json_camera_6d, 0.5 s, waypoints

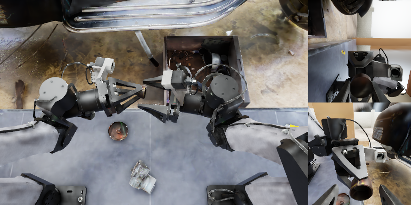R -21 -21 583, -98 -17 8, 19 -90 38, 64. L -43 -27 583, 97 -21 10, 1 -39 -92, 32. Camera 884, 1 -37 -93
{"right": {"position": [-0.021, -0.021, 0.583], "rotation": [-0.009, -0.391, -0.920, 0.192, -0.904, 0.382], "gripper": 0.064}, "left": {"position": [-0.043, -0.027, 0.583], "rotation": [-0.238, -0.894, 0.379, 0.012, -0.393, -0.919], "gripper": 0.032}}

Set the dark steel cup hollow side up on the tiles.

{"right": {"position": [-0.021, -0.026, 0.582], "rotation": [-0.009, -0.385, -0.923, 0.216, -0.902, 0.374], "gripper": 0.063}, "left": {"position": [-0.043, -0.027, 0.583], "rotation": [-0.238, -0.894, 0.379, 0.011, -0.393, -0.920], "gripper": 0.022}}
